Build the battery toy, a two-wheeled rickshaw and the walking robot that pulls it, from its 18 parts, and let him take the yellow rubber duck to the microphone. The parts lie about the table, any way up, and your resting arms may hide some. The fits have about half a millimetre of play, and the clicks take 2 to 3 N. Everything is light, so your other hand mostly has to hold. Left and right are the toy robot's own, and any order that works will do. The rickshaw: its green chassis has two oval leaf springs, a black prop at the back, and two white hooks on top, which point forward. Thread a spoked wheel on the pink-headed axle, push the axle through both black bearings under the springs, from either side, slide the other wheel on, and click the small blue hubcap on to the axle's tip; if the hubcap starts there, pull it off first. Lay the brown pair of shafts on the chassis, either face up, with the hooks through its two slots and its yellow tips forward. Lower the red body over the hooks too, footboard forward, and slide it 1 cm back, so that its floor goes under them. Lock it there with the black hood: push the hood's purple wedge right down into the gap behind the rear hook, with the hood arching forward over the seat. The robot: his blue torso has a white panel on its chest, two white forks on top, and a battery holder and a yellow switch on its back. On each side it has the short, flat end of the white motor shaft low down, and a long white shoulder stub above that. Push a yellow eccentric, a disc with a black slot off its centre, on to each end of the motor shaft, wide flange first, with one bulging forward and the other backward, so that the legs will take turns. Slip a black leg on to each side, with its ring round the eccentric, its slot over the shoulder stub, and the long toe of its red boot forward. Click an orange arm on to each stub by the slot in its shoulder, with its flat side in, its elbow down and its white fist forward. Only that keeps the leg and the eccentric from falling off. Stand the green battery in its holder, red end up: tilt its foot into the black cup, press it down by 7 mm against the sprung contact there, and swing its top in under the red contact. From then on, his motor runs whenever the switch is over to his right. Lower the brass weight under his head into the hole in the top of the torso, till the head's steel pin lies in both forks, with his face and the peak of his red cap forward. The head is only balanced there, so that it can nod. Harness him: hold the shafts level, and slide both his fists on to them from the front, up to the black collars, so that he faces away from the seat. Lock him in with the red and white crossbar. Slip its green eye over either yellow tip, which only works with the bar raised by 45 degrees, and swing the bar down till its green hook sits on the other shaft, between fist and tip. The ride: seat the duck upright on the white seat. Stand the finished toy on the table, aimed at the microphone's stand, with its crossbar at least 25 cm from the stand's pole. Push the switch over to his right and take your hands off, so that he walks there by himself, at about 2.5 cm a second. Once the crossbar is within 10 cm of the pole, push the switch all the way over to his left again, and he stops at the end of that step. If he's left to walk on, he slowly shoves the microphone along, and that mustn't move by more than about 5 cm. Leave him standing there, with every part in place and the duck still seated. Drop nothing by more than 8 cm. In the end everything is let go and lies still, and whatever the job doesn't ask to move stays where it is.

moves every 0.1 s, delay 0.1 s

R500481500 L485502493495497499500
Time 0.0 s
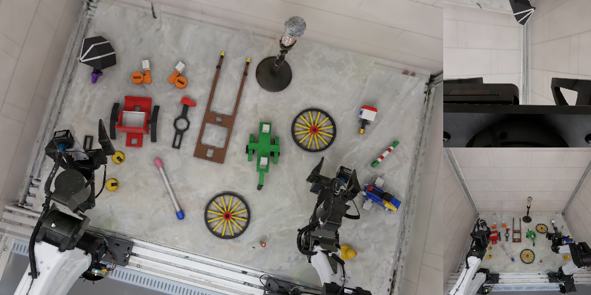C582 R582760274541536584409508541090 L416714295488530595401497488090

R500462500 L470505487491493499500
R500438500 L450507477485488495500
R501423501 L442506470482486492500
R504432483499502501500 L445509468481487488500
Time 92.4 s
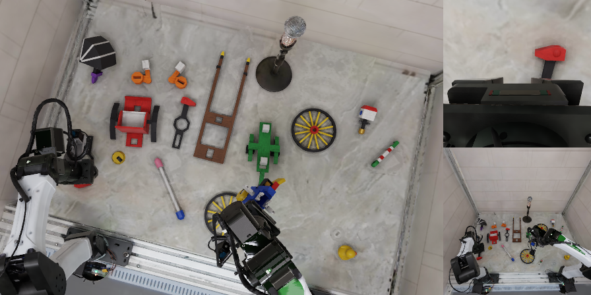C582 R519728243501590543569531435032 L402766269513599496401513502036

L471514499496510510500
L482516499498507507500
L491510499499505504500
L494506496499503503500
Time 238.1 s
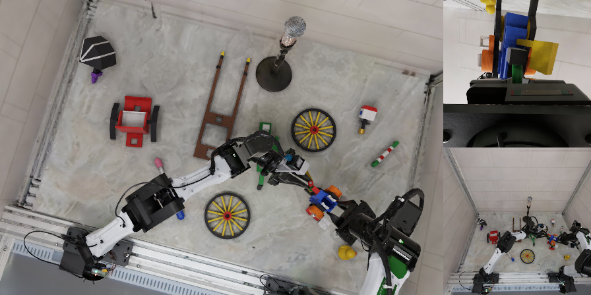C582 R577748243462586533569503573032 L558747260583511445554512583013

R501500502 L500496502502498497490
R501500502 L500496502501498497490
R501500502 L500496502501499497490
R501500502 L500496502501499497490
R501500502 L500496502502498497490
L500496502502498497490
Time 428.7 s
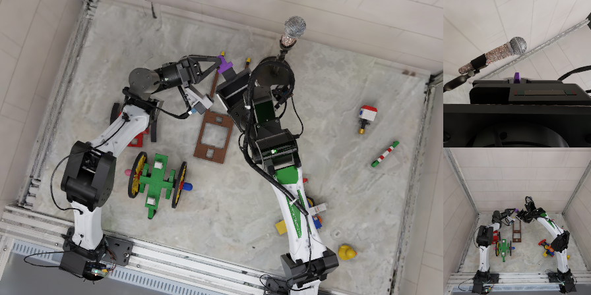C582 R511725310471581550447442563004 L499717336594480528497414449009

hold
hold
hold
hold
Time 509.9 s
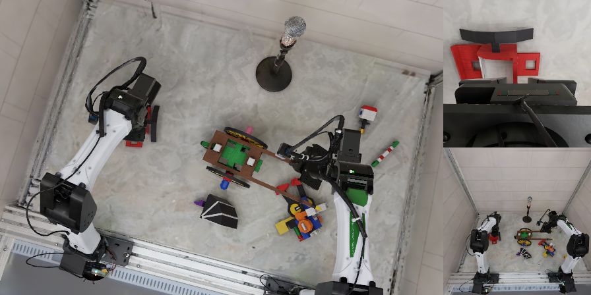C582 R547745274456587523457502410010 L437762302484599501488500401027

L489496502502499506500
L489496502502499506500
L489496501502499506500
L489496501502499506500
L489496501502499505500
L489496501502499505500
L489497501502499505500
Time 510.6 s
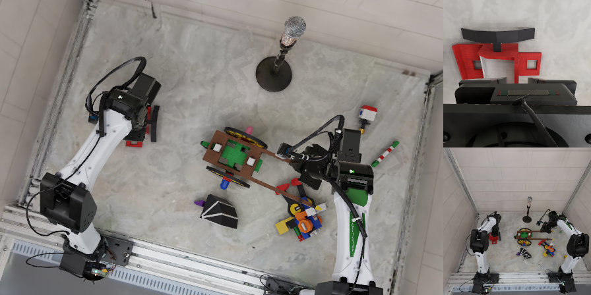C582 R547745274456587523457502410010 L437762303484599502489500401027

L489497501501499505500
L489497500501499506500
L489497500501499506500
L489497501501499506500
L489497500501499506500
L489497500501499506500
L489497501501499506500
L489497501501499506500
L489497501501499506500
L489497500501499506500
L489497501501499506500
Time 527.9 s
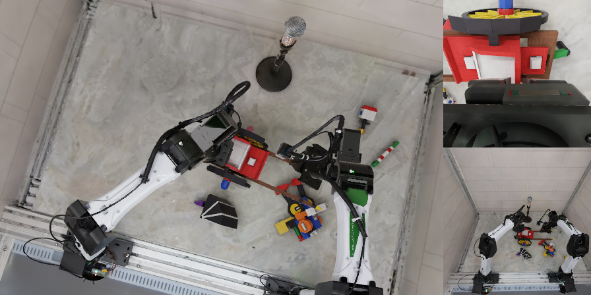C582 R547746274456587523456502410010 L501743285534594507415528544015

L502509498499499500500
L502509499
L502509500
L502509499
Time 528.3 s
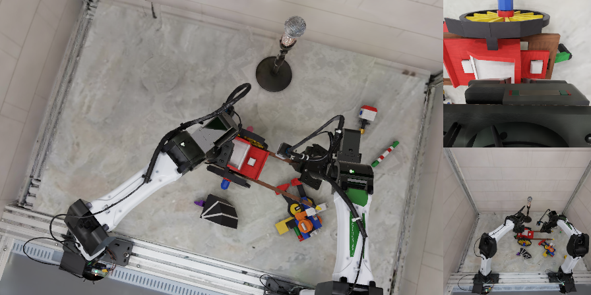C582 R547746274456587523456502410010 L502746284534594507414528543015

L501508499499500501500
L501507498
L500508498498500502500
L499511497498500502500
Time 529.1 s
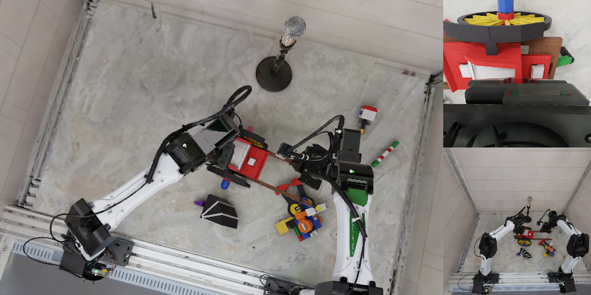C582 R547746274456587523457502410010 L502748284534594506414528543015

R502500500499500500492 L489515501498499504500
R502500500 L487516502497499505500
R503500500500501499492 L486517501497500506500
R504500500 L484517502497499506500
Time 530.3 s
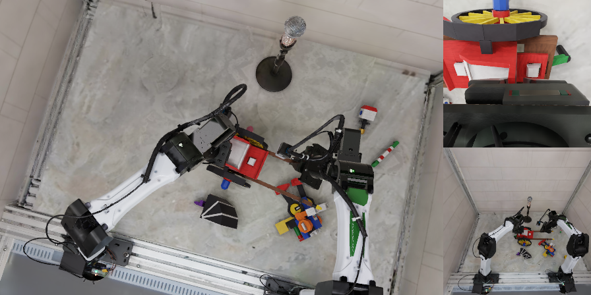C582 R547746274456587523457502410010 L501749285535593508414529543015

R503501499 L488511501498500505500
R501501499 L491508501498500504500
R499500499 L493505501498501503500
R498500499 L494503500499501503500
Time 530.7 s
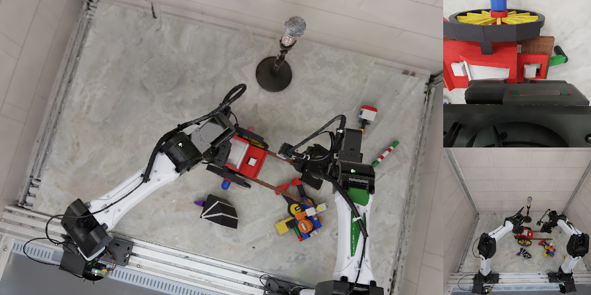C582 R548746274456587523457502410010 L500749285535593507414529542015

R498500500500500500491 L496501501
R497500500 L498498501499501501500
R497500500 L499496501
R497500500 L500496501
R497500500 L499497501
R497500500
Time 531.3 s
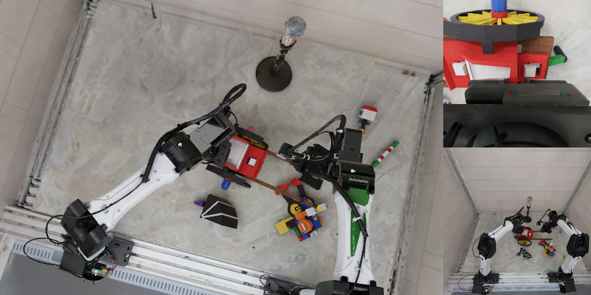C582 R548746274456587523457502410010 L500748285534594507414528542015

R498500500
hold
L500501500
L501501500
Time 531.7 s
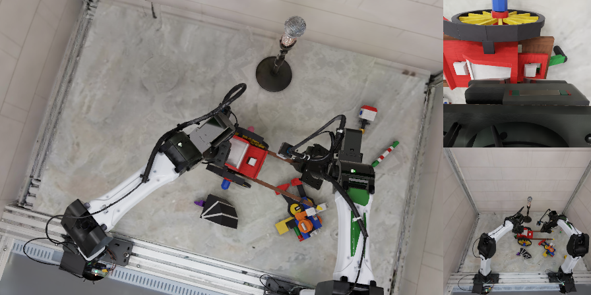C582 R548746274456587523456501410010 L500748285534594507414528542015

L503502500
L503504500
L503505500
L503507500
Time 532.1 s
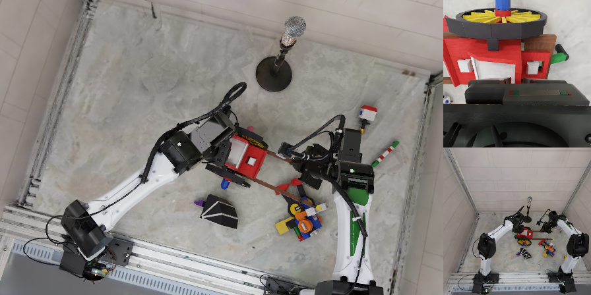C582 R547746274456587523456501410010 L500746285535593508414529542015

L502512498498501502500
L502516497498501503500
L501519496497501504500
L501522495496501504500
L500525495496501505500
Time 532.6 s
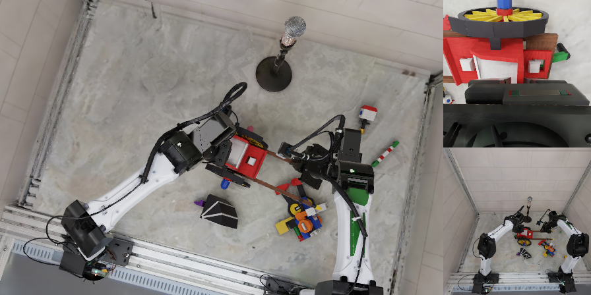C582 R547746274456587523456501410010 L501746285535593508414529543015

L499526494495501505500
R502500499 L496524496496501505500
R502500499 L494522497497500505500
R503500499 L493520499497500505500
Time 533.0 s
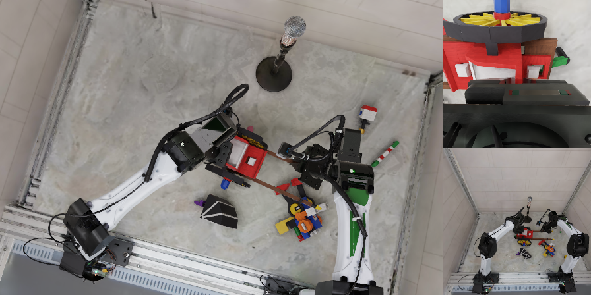C582 R547746274456587523456501410010 L501748284533594506414528543015

R505500499499501499492 L491519500497499505500
R505500499 L490520501497499506500
R505500498 L489521500497499506500
R506500498499501498492 L487522501497499507500
R506501498 L485523502497499507500
R507501498 L482524503497498508500
R508501498499501497492 L481524504498498508500
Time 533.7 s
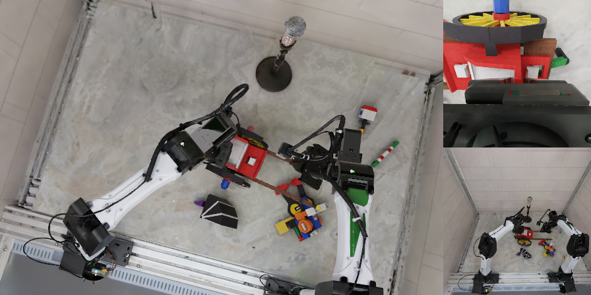C582 R547746274456587523456502410010 L500749284533594506414528542015

R507501498499501497492 L482524503498498508500
R507501498499501498491 L483523501498499509500
R507501498 L484523501497499509500
R507502498 L483523501497499509500
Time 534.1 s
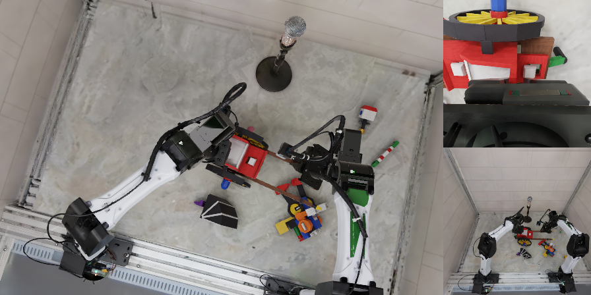C582 R547745274456587523456502410010 L500749285534594507414528542015

R505501498 L487518500498500507500
R504501498 L490514500498500506500
R504501498 L490514500498500506500
R503501499499500499492 L493510500499500505500
R502501499 L495508500499500504500
R501501499 L497505500500501503500
L497505500
R502501500499500500491 L499503500500501502500
R501500500 L500501500500501501500
R500500500 L502498500501501500500
R500500500500499500491 L503497500
L503497501
L501497502
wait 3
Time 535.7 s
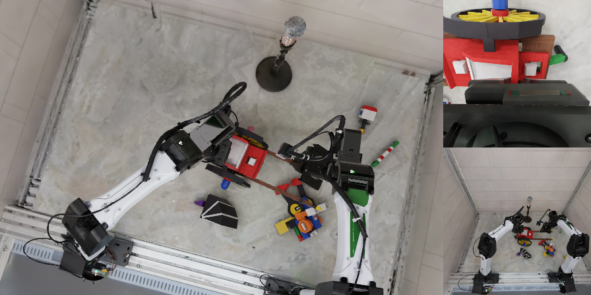C582 R547745274456587523456502410010 L500748285534594507414528542015

hold
hold
hold
L500503500
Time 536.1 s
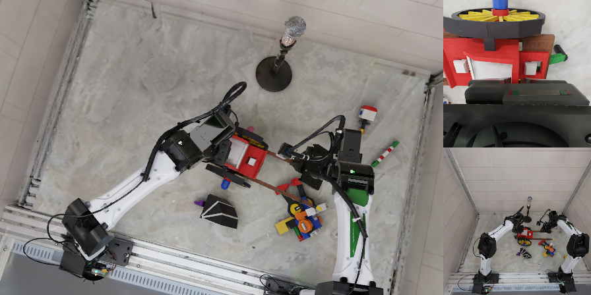C582 R547746274456587523456502410010 L500747285534594507414528542015

L500503500
L500503500
L499495501
L498488501
L498488501
L498493500
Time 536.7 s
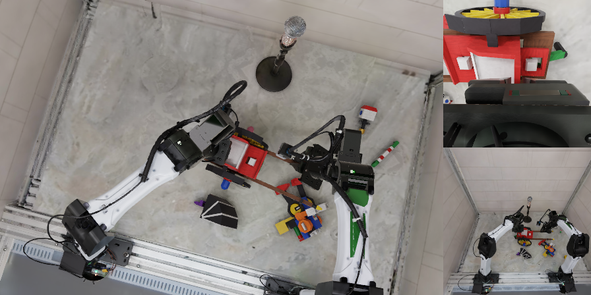C582 R547745274456587523456502410010 L500745286534594508414528543015

L496499498498501502507
L496500498498501501507
L496494500499501501508
L495489501499500501505
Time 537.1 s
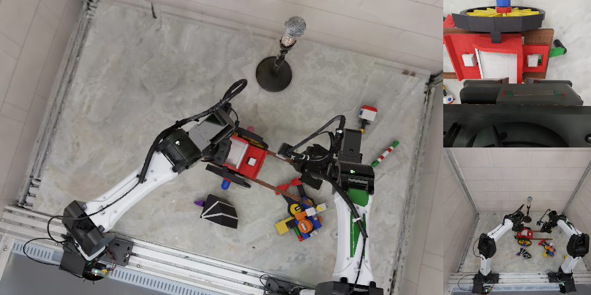C582 R547745274457587523457502410010 L500742285534594508414528543022

L492477497501505502500
L487471493503509503500
L483476481508519508500
L480480470513527511500
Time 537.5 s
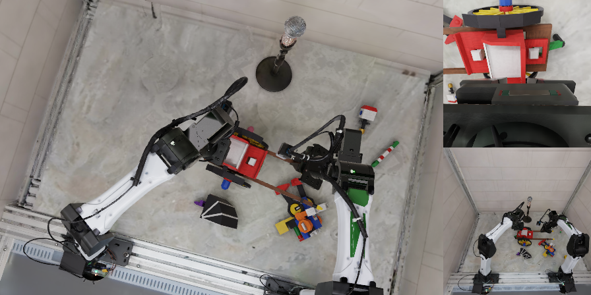C582 R547745274457587523457502410010 L499735285534594509417526549025

L479479462517534512500
L480478456519538512500
L480479459520539513500
L480483463521538514500
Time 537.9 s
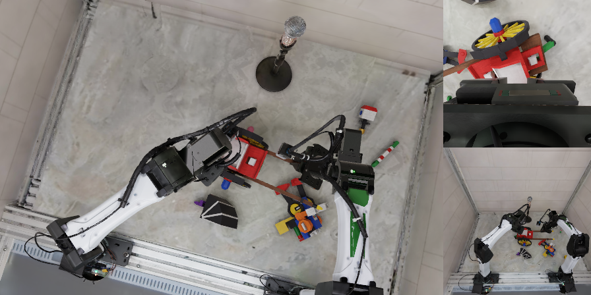C582 R547745274457587523457502410010 L495728273528595513435509576025

L480485465521538514500
L479486465521538515500
L480486466521537515500
L481487466522537515500
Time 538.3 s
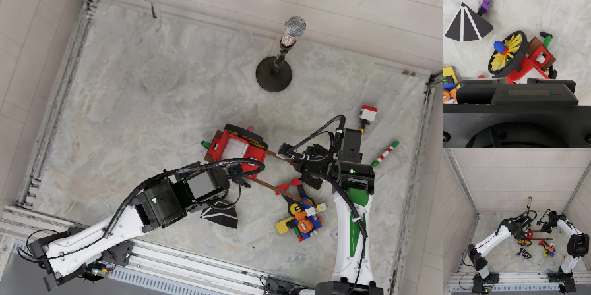C582 R547745274456587523457502410010 L490722261524595522470485594025

L485496468522537515500
L488504471522536515500
L496517475522536515500
L504525478523535514500
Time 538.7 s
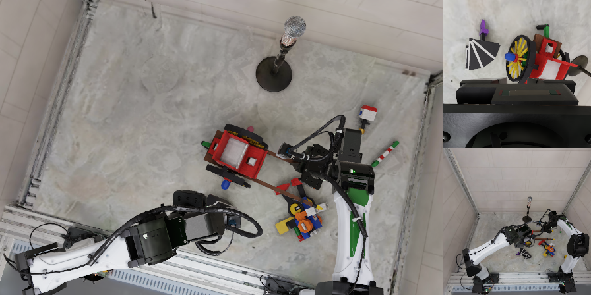C582 R547745274456587523457502410010 L487721248521592532512465593025

L511531479523535512500
L516533480524535510500
L519531481524535508500
L521530482524535507500
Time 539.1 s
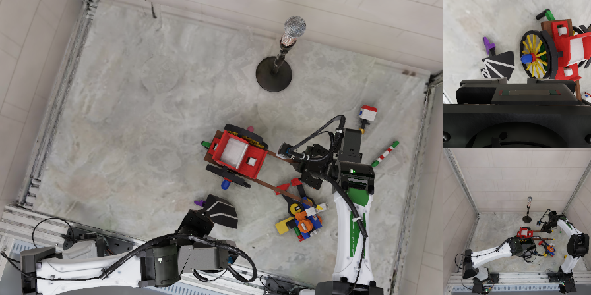C582 R547745274456587523457502410010 L488734238519588543553454571025

L523529481525534507500
L523531480525534507500
L523531480525532507500
L523534481524530508500
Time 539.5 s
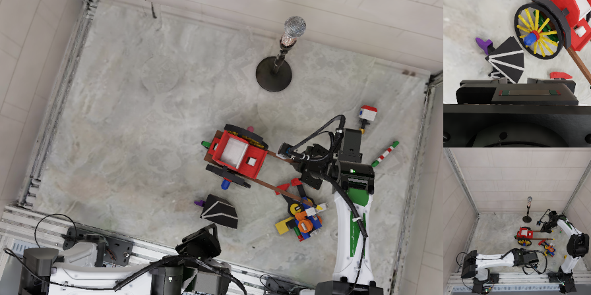C582 R547745274456587523457502410010 L492745230528580553579450535025

L522533488521524507500
L521530494518520505500
L519524504512512501500
L517519510507507499500
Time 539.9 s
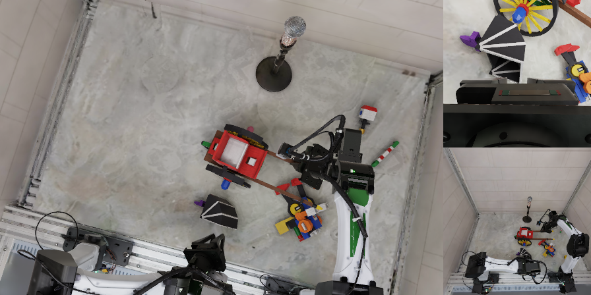C582 R547745274456587523457502410010 L497755225536573558589454502025

L512512509504503498500
L507508508
L502506504
L499507504
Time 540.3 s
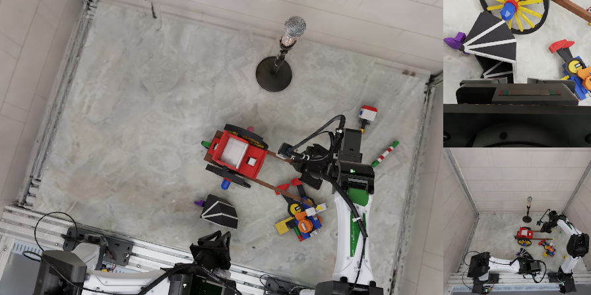C582 R547745274456587523457502410010 L501758226540570559588453496025

L498508504
L497508504
L496509504
L496509504
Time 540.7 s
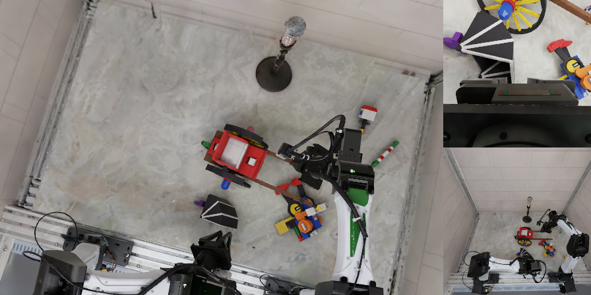C582 R547745274456587523457502410010 L502757226541570559588453495025

L496508504
L496508504
L496508504
L496508504
L496508504
L497507504
L499505503
L500502502
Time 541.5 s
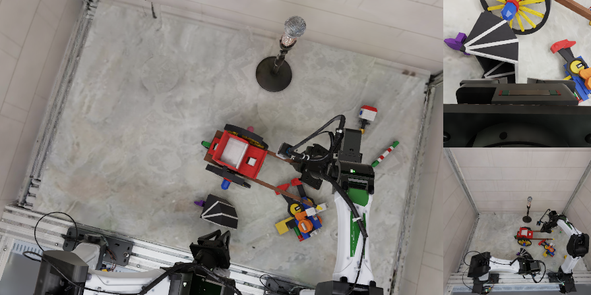C582 R547745274456587523457502410010 L501759227540570560588454495025

hold
hold
hold
L502506504
L505509507
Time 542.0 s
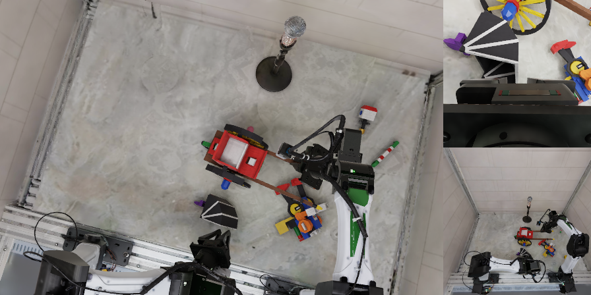C582 R547745274456587523457502410010 L501759227540569560588453496025

L506511509
L506508506
L506506503
L506505501
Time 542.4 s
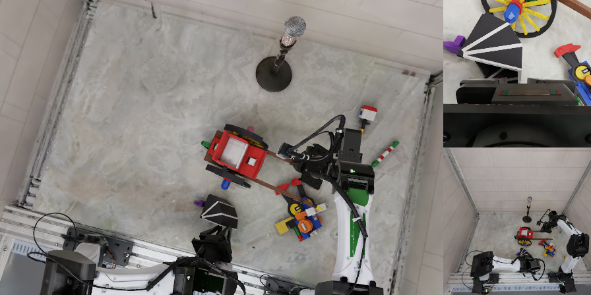C582 R547745274456587523457502410010 L502762230538569561589454497025

L505506501
L505507502
L505507502
L506507502
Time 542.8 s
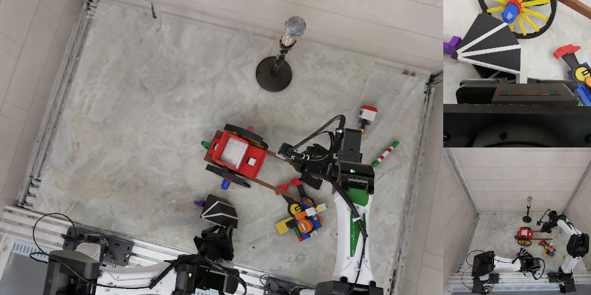C582 R547745274456587523457502410010 L503763232539568562588453497025

L504506500
L503505498
L502503496497502500500
L502503496497502500500
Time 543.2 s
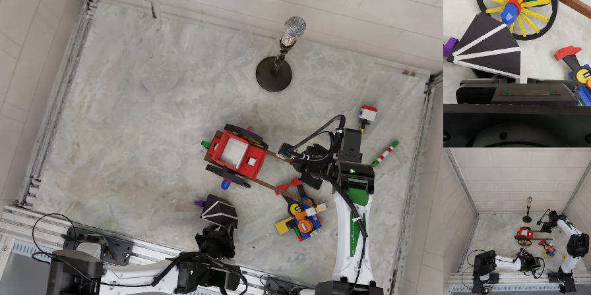C582 R547745274456587523457502410010 L504764233539568562588453497025

L502503496497502500500
L502503496
L501503496
L501502496
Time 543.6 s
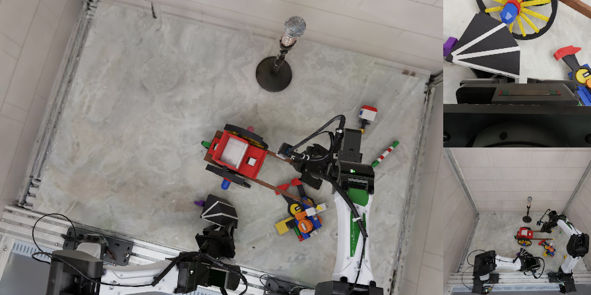C582 R547745274456587523457502410010 L504765233539568562588453497025

L501502496
L501502496
L501502496
L501502496
L501502496
L501502496
L501502497
L501501498
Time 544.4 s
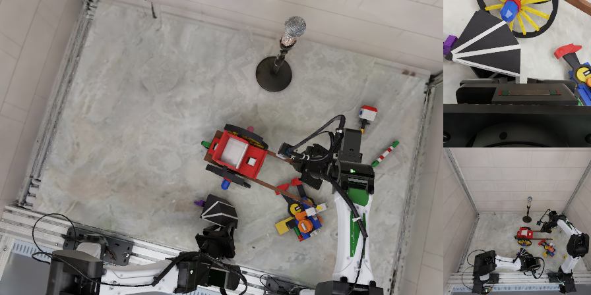C582 R547745274456587523457502410010 L504765232539569561588453497025

hold
hold
hold
L501499500500500500475
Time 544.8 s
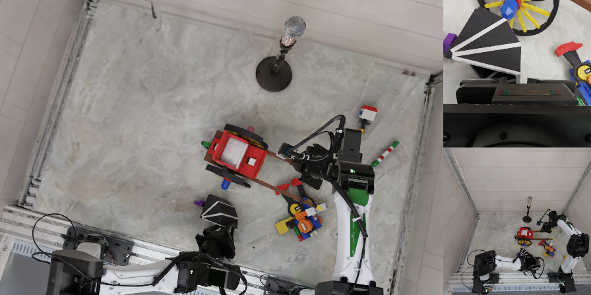C582 R547745274456587523457502410010 L504765232539570560588453496025

L500499500500499500475
L500499500500500500490
hold
hold
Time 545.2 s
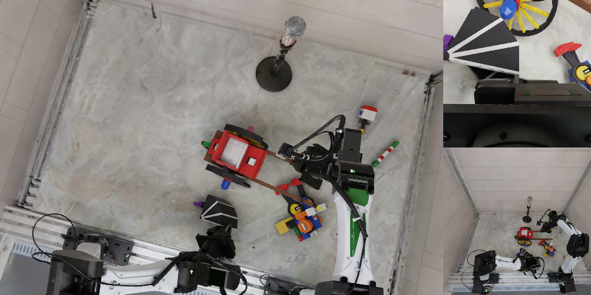C582 R547745274456587523457502410010 L504765232540569560588453496003

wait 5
L500491500
L500482500
L498465500500499499498
L496447501500498497498
L487427504500493494498
L476417506499489492498
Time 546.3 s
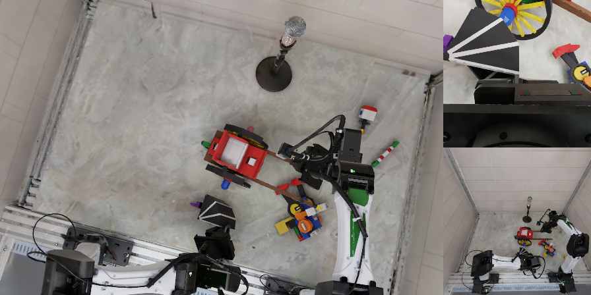C582 R547745274456587523457502410010 L503758232538571560589455497003

L464416508499486493498
L457418510500485495498
L454420512502483496498
L453421514503482495498
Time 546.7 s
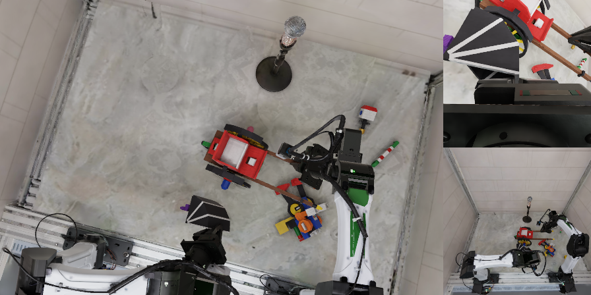C582 R547745274456587523457502410010 L496732233538570561584447508003

L457431524504476491498
L461441534506472486498
L472461544507468482498
L482475551509466478498
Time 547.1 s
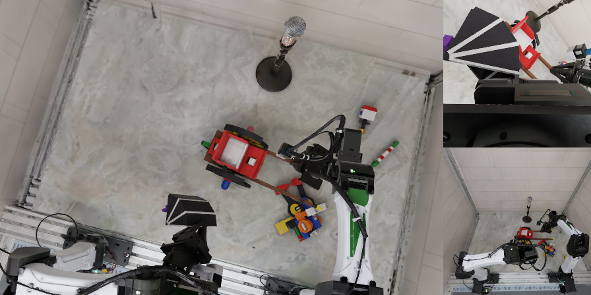C582 R547745274456587523457502410010 L487712239531566568576439524003

L491481552510465475498
L498484550511466472498
L503486550511466471498
L506489550512466471498
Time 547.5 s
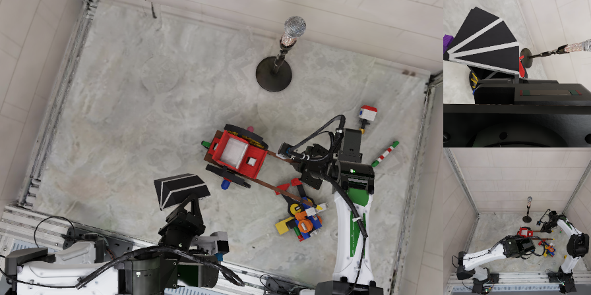C582 R547745274456587523457502410010 L483709254518557580552425542003

L507489550512466471498
L507486549513466470498
L506482550513466468498
L505479549514466467498
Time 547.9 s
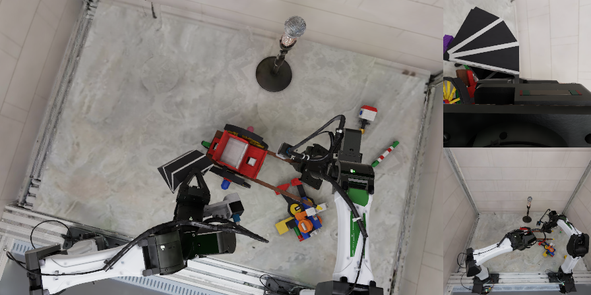C582 R547745274456587523457502410010 L485711269501550587521415549003

L503480549515466468498
L502482547515466469498
L501489542514468473498
L499495537513470476498
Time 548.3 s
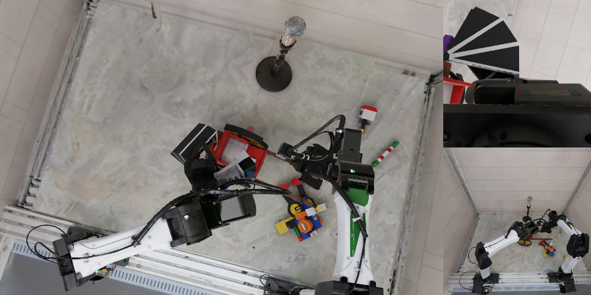C582 R547745274456587523457502410010 L488709284485545588480411542003

L499508521510479484498
L500518508509487491498
L500519499507493496498
L502516498507496498498
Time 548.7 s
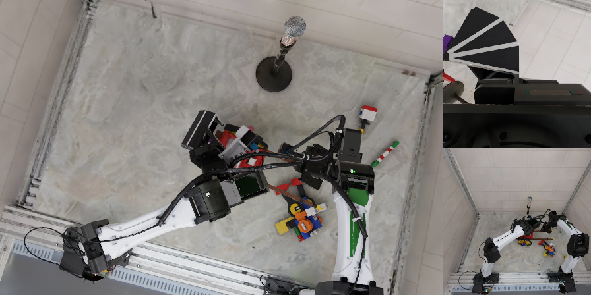C582 R547745274456587523457502410010 L489715291474545586459414532003

L503507500508497498498
L504500501508498498498
L504494501508498498498
L504493501507499499498
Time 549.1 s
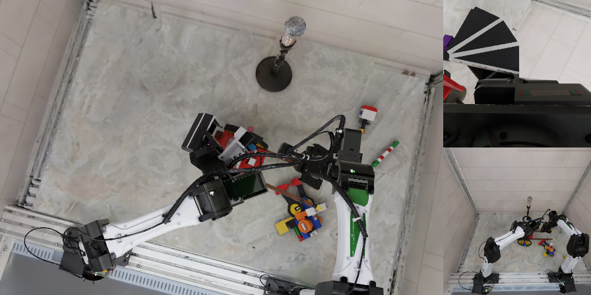C582 R547745274456587523457502410010 L489719291473545585458415531003

L503493501507499500498
L503493500507499500498
L503493500507499500498
L503493500507499500498
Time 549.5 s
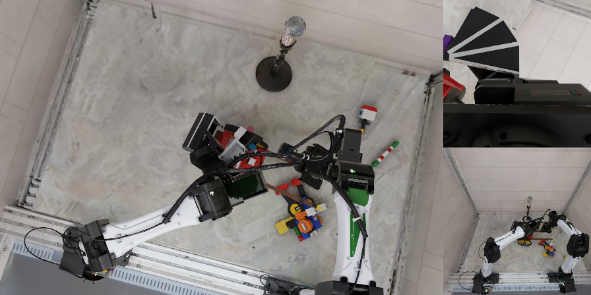C582 R547745274456587523457502410010 L489719291473545585457415531003

L502493501507499501498
L502493501507499501498
L502493501507499501498
L502493501507499501498
L502494501507499500498
L502495500506499500498
L501497500504499500498
L501497501503499500498
